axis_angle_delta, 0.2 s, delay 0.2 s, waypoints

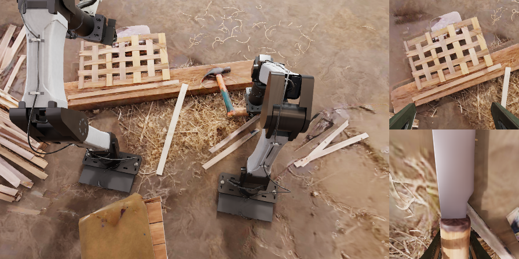R 297 -221 21, -3 -3 -100, -98 -21 3, 31. L 278 287 323, 49 1 -87, 1 -100 -1, 92. Camera -203 -81 872, 41 7 -91, 20 -98 2

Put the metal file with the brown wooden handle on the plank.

right position: 1.8 -3.7 6.0; rotation: -0.33 -0.88 0.34 0.9; gripper: 0.0
left position: 0.0 0.0 0.0
